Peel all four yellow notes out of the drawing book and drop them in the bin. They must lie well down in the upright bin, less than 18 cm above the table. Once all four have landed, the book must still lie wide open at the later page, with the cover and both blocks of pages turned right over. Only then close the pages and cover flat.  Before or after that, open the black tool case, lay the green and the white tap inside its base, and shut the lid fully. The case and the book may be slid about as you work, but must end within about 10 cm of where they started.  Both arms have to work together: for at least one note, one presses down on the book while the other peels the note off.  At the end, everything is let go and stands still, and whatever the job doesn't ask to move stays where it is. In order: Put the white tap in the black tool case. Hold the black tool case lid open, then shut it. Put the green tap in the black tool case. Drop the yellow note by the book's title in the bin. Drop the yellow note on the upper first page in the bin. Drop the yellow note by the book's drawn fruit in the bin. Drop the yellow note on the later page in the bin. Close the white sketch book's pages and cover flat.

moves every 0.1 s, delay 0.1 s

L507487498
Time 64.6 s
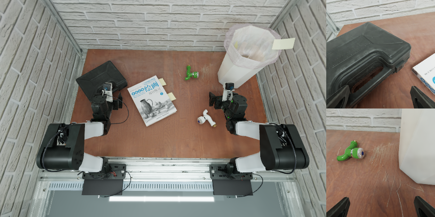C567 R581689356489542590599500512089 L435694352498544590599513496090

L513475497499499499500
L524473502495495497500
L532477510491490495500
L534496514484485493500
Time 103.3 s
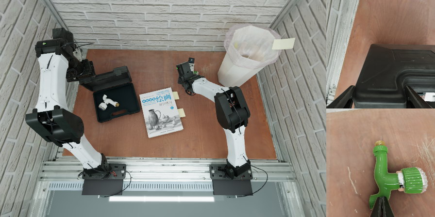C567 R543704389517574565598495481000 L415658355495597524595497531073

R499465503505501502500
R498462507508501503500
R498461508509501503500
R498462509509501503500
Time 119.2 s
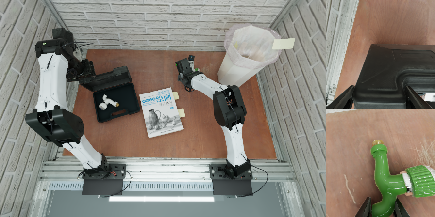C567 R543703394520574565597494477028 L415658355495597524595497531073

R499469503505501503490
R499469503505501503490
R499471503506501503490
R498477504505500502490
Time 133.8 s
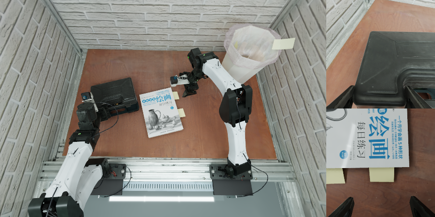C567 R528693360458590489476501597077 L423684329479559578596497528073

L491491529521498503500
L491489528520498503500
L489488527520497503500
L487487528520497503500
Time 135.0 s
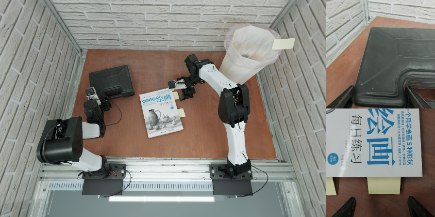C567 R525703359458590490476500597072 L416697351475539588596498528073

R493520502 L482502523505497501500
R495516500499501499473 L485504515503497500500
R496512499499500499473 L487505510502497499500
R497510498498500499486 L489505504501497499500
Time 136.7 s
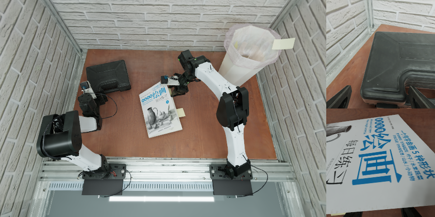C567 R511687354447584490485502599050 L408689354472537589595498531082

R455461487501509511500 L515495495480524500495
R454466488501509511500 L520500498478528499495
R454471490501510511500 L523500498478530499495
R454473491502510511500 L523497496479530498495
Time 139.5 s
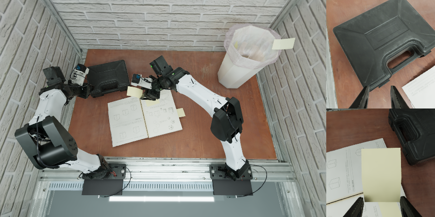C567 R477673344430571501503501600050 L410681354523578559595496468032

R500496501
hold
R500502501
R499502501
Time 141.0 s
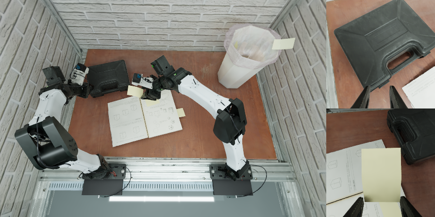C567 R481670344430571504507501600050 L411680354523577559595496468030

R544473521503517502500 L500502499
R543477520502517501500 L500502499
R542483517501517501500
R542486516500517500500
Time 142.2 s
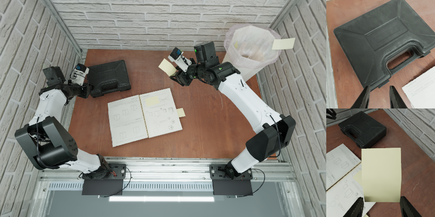C567 R519646359438565545555495583050 L411681354523577559595496468030

R546490513498518500500
R546490512497517499500
R546489512498517499500
R546487512498517500500
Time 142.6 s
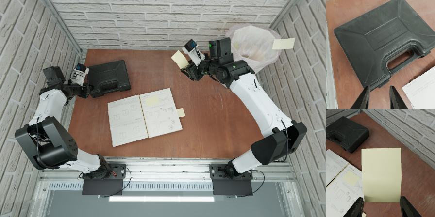C567 R532642364447565554568495573050 L411681354523577559595496468030

R546483512500518500500
R546480512500518501500
R546480512501518501500
R546481513500518501500
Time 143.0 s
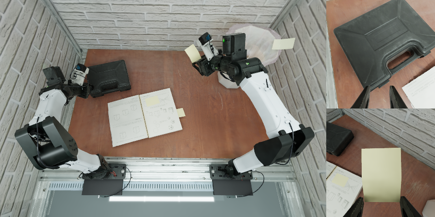C567 R545637369456564563580496560050 L411681354523577559595496468030

R547483513500518500500
R547484512500518500500
R547487512499518500500
R548491513499518501500
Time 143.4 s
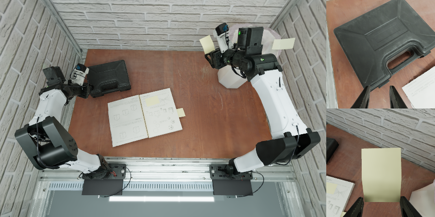C567 R557631372466562571588495547050 L411681354523577559595496468030

R548492514499518501500
R548497515498518501500
R548500516497518501500
R548504518497518501500
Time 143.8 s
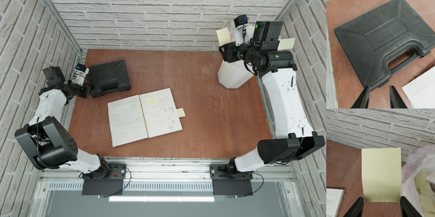C567 R571624376477559578595496531050 L411681354523577559595496468030

R549510518496518501500
R550512518496518501500
R550512518497518501500
R551512518497518501500
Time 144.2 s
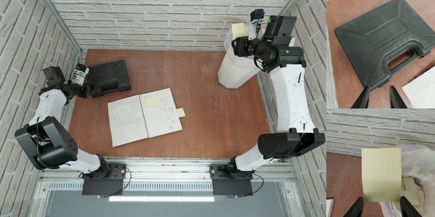C567 R585623380489558581599497515050 L411681354523577559595496468030

R536512513497514500500
R534511513498513500500
R532511512498512500500
R533510513498512501500
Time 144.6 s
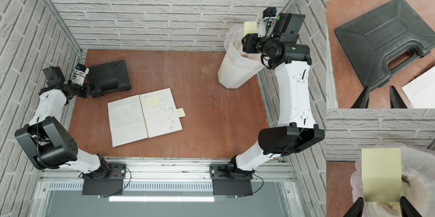C567 R595623383500558581600498501050 L411681354523577559595496468030

R528511512498510500500
R525512510498509500500
R522512509498508500500
R522510509498507500500
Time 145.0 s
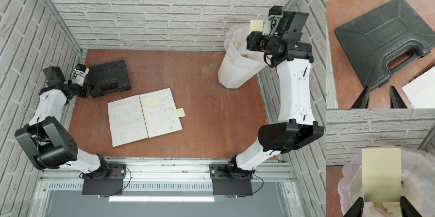C567 R601623386506558581600499493050 L411681354523577559595496468030

R522510509498507500500
R521510509498507500500
R519512508498506500500
R518512508497506500500
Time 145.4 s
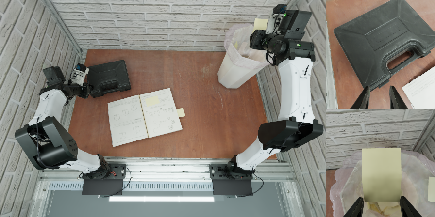C567 R605623387509557581599499489050 L411681354523577559595496468030

R519512507497506500500
R516512507497505500500
R513514505497504500500
R511514504497504500500
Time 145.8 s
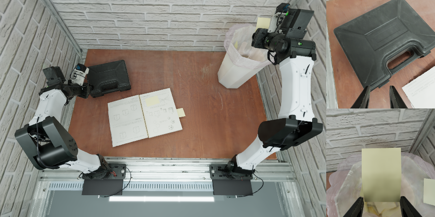C567 R607622388512557581599499486050 L411681354523577559595496468030

R510514504497503500529
R510514504497503500529
R510514504497503500517
R509513504497503500500
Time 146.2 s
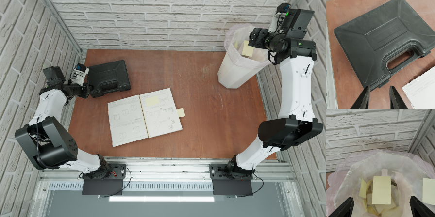C567 R608623388512557581599499485078 L411681354523577559595496468030

R506511503498502500500
R502506502
hold
hold
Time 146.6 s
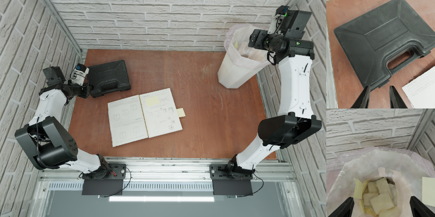C567 R610626389514559579599499483078 L411681354523577559595496468030

hold
hold
hold
R500497500
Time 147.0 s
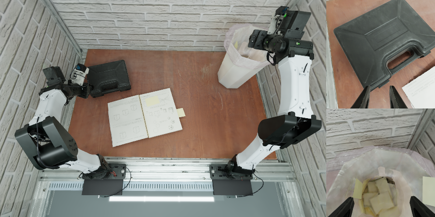C567 R610627389514559579599499483078 L411681354523577559595496468030

R500497500
R500498500
R500498500
R500498499
R500498499
R499498499
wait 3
R485500495499492499500
R471501491497485497500
R459502486497479496500
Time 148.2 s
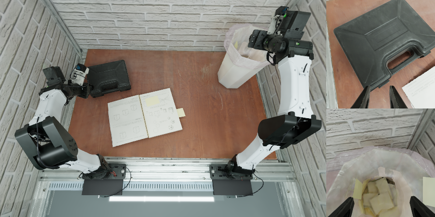C567 R610627389513560579599499484078 L411681354523577559595496468030

R451498483497474495500
R444497481497471495500 L512503492499502501500
R444497481497470495500 L524505484499504501500
R445502480495470495500 L534505477499505501500
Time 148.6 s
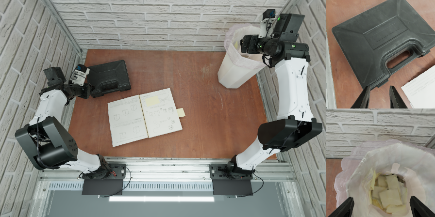C567 R598628386499561579600494506078 L412682353524578558594495467030

R446506479494470495500 L535500478501506502500
R446506478494469495500 L533498481502505503500
R446504477495469495500 L532500482502504503500
R447502477495469495500 L532502481501504502495
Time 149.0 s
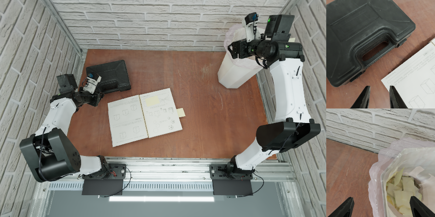C567 R581630381479566572593490536078 L427685343528580553591495459030

R446502478495469495500 L532503480501503502495
R447505479495469496500 L531502481501503502500
R447515480493469496500 L531503481501503502500
R449524479491470495500 L531503482501503502500
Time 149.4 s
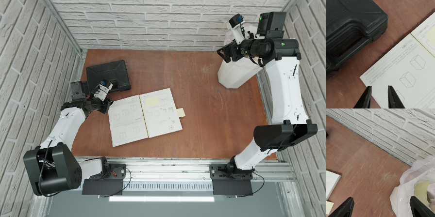C567 R568628377465567566581486557078 L438687336531581550588496453026

R450526479491471495500 L531504481500503502500
R450525478491471495500 L531504481500502502495
R451524478492472496500 L531504482501502501495
R453525478492473496500 L530504482501501501500
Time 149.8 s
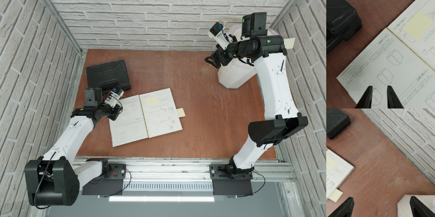C567 R552634373453573549560485579078 L452689327533582546584496446021

R455528477492473496500 L530504482500501501500
R457530478492474497500 L531504483500501501500
R458531478492475497500 L531504483501501501500
R459533478492476497500 L530505483501500501500
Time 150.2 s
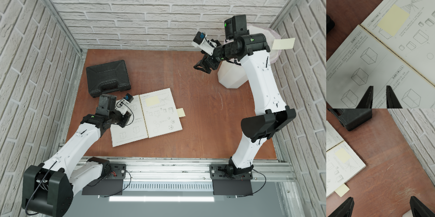C567 R540642368447578534539486591078 L464692319536584542580496439021

R460533479493477498500 L530504483501500501500
R461535479493478498500 L530503485501500501494
R463537480493479498500 L531503485501499501494
R466541480492480498500 L531504485501499501500
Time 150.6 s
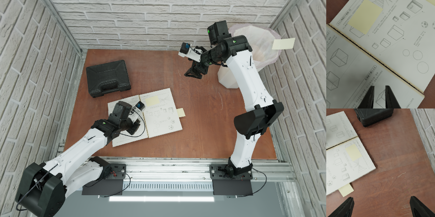C567 R528650365444580522520487597078 L475694311537585538575497434015

R467545480492480498500 L531506484500499501500
R469547480492481498500 L530509485500499501500
R469547482492482498500 L529510486500499501500
R469547483493482498500 L522514492
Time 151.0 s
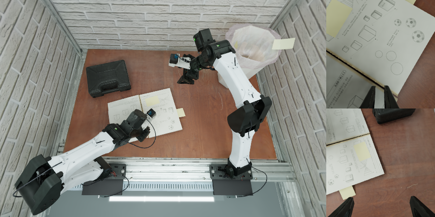C567 R520662361445583510504490599078 L487697303538586534571497429015

R470547483493482499500 L516517498502496500500
R470546482493483499500 L508519504502495499500
R471545481493483499500 L504519507502496499500
R472543481493484499500 L503514508503497498500
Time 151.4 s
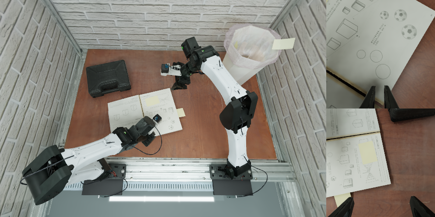C567 R513672359446584501491492599078 L490703300537587533571497430015

R475539481493485499500 L503509508504497498500
R479531484494487500500 L503505508504498498500
R485518487495490501500 L502503507503498499500
R487513488495492501500 L501505506
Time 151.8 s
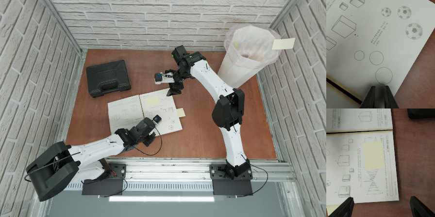C567 R506685357449586492478496597078 L491705301538585535572496430015

R487512487495492501500 L499506504
R487515485494492500500 L498507503
R488517483493493500500 L497508502
R489517483492493500500 L496509502
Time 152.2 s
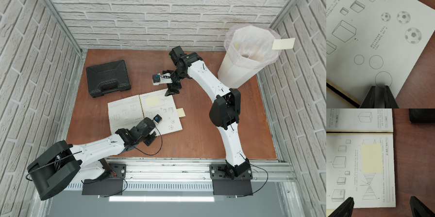C567 R504686357449586492474494596078 L492705302540584536572496430015

R491515484493494500500 L495510501500498503500
R491515484493494500500 L494510500499498503500
R491515482492494499500 L494511499499498504500
R492513483492495500500 L493511499498499504500
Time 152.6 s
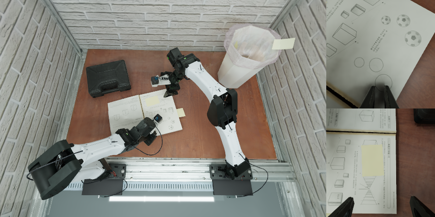C567 R502689357450586491471494596078 L492705303540584537572496431015

R494512484492495500500 L493511498498499504500
R496509484492496500500 L493511498498499504500
R497508484492496500500 L493511498498499504500
R497508484492497499500 L492511497498499504500
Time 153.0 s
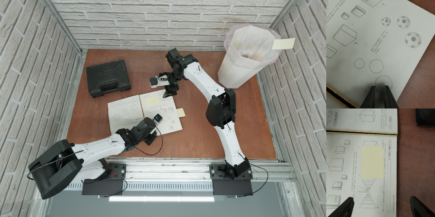C567 R501690357450586490470493595078 L493705303541583538572496431015

R497508483492497499500 L492511496497499504500
R498508485493497499500 L491511495497499505500
R499505488494498499500 L491511495497499505500
R500502493497499500500 L491511494497499505500
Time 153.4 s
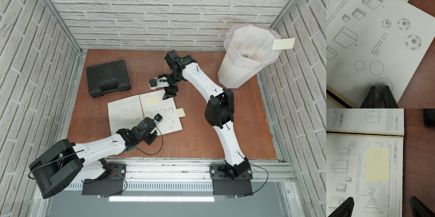C567 R500691354450586485468498595078 L493705304541583539572497431015

R500499498 L491511495497499505500
L490511495497499505500
L490511495497499505500
L490511494497499505500
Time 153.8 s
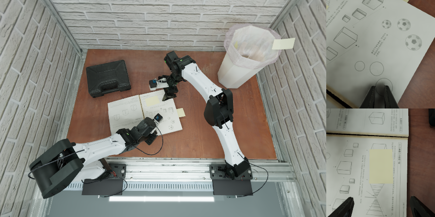C567 R500692353450585482467500594078 L493705304541582539572497431015

L490511494497499505500
R500502505502501500500 L490511495497499505500
R499504510504501500500 L490511495496499505500
R497511510505502498500 L490511494496499505500
R495518510505502495500 L491511494497499505500
R492525504504502492500 L491511494497500505500
R489529499503502491500 L490511495496499505500
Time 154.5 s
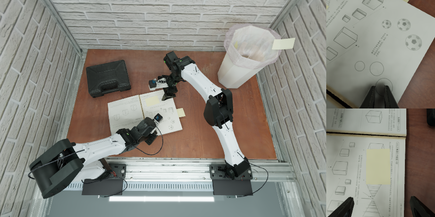C567 R499694354452586485467498594078 L493705304541582539572497431015

R491524499503502492500 L490511494496499505500
R492522501504502493500 L491511494497500505500
R495522505504502493500 L491511494496500505500
R497521506504502494500 L491511494496499505500
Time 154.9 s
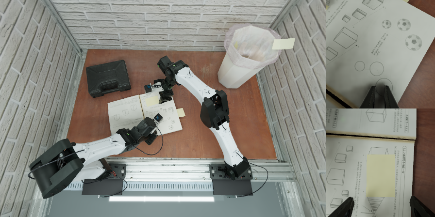C567 R495699351456589486466498594078 L493705304541582539572497431015

R498521504503502494500 L491511494496499505500
R497517504502502495500 L491511494497500505500
R497516503502502496500 L490511494496499505500
R498515503501502496500 L491511494496499505500
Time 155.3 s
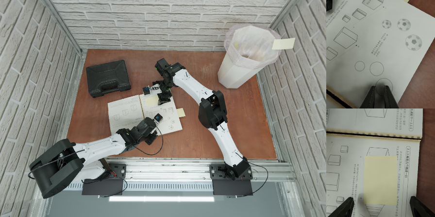C567 R493703350459590486465499594078 L493705304541582539572497431015

R499514502501502497500 L491511494496499505500
R500514501501502496500 L491511494496499505500
R500513502501502497500 L490511494496499505500
R500511501501501497500 L490511494497499505500
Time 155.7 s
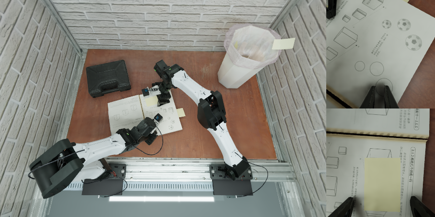C567 R493704350460590486466500594078 L493705304541582539572497431015

R501512501501501497500 L490511494497499505500
R501512501501501496500 L490511494496499505500
R501512501500501496500 L490511494496499505500
R502512501501501496500 L490511494496499505500
R502511501501501496500 L490511494496499505500
R502512501500501496500 L491511494496500505500
R502511501500501497500 L491511494496500505500
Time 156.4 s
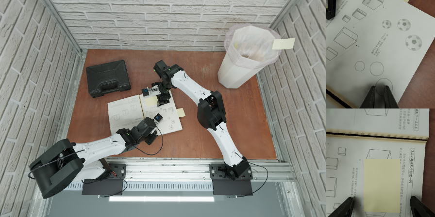C567 R493704350460590486466499594078 L493705304541582539572497431015

R502511501500501497500 L491511494496500505500
R502511501 L491511493497500505500
R502511501 L491511493496500505500
R502510500 L491511494496500505500
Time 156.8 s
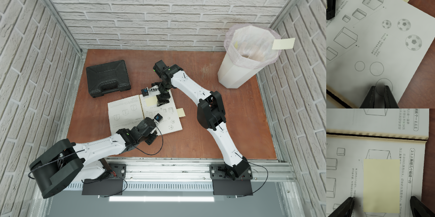C567 R492704350460591487466499594078 L493705304541582539572497431015

R502510500 L491511494496499505500
R502510500 L491511493496500505500
R502510500 L491511493496500505500
R502510500 L491511494496500505500
R502510500 L491511494496500505500
R502510500499501498467 L491511494496500505500
R502509500500501498467 L491511493496500505500
R503509500499500498482 L491511493496500505500
